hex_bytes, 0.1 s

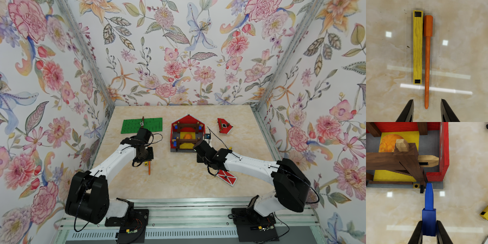R 123 772 424, -7 78 63, 100 8 1, 15. L -197 784 403, 1 96 27, 99 -5 16, 30. Camera 872, 1 76 65, 100 -1 0

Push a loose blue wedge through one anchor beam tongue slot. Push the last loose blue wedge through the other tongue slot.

8037F98097F97FE7F9FFF7F57F581E8008017F7A9B
